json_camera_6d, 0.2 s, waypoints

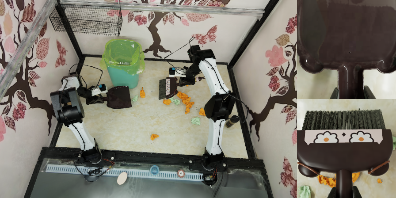R 190 -90 980, -35 45 82, 8 -86 51, 21. L -291 4 1040, 57 32 76, 19 84 -50, 29. Camera 983, 2 -51 -86
{"right": {"position": [0.190, -0.090, 0.980], "rotation": [-0.932, -0.245, -0.267, 0.080, -0.857, 0.509], "gripper": 0.021}, "left": {"position": [-0.291, 0.004, 1.040], "rotation": [0.799, -0.431, -0.418, 0.194, 0.844, -0.500], "gripper": 0.029}}

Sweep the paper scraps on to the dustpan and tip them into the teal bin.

{"right": {"position": [0.139, -0.083, 1.000], "rotation": [-0.891, -0.216, -0.399, -0.047, -0.830, 0.555], "gripper": 0.000}, "left": {"position": [-0.290, 0.003, 1.041], "rotation": [0.797, -0.431, -0.423, 0.193, 0.845, -0.499], "gripper": 0.000}}
